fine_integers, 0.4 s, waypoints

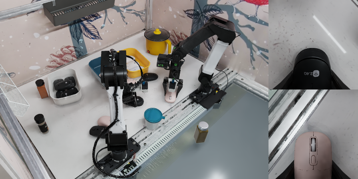R 103 -143 14, -27 40 -88, 82 57 0, 58. L 198 41 14, -31 -36 -88, -75 66 -1, 59. Camera -421 578 859, 55 -48 -68, -66 -75 -1
10323,-14289,1407,-12407,-23761,-3205,5845,19791,4082,1379,11049,-24393,2885,5940

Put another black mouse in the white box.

12090,-13778,5213,-12750,-23783,-3315,4376,20981,5508,5377,11821,-24279,2436,4596
